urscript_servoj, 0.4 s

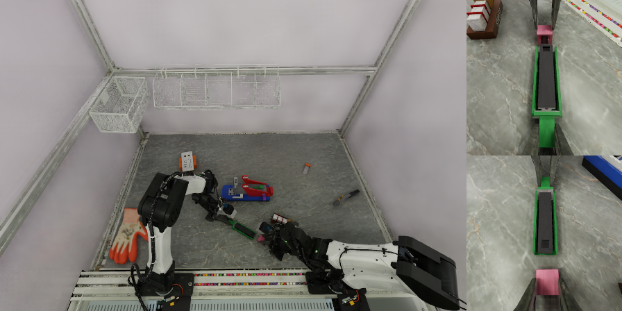R joints 60 65 11 13 1 -1, 145 -60 29, 39 64 -66, 87 -50 2, 23. L joints -21 115 62 -49 52 106, 223 75 20, -41 -69 -60, -86 51 0, 14. Camera -118 54 881, 63 0 -78, -1 -100 -1
servoj([1.0437, 1.1387, 0.1899, 0.2295, 0.0205, -0.0255]) # right
rq_move(191) # right
servoj([-0.3675, 2.0031, 1.0849, -0.8556, 0.9097, 1.8448]) # left
rq_move(217) # left

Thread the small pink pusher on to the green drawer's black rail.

servoj([1.0411, 1.1436, 0.2099, 0.2131, 0.0283, -0.0147]) # right
rq_move(255) # right
rq_move(255) # left
